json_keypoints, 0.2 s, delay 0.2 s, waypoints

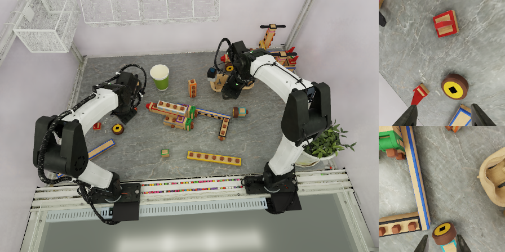R 352 -163 137, 17 23 -96, 87 -49 3, 29. L 306 280 103, 28 32 -90, -60 -68 -43, 54. Camera -163 7 844, 47 -1 -88, -6 -100 -2
{"right": {"points": [331.6, -190.4, 251.7, 330.2, -150.6, 135.9, 373.0, -174.6, 137.6]}, "left": {"points": [271.6, 241.8, 211.5, 283.6, 254.8, 87.2, 327.8, 305.3, 118.9]}}

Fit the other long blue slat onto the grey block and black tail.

{"right": {"points": [331.8, -189.6, 251.9, 329.7, -149.9, 136.0, 373.1, -174.2, 137.6]}, "left": {"points": [254.9, 291.5, 206.6, 246.3, 297.6, 81.2, 300.9, 345.1, 102.5]}}
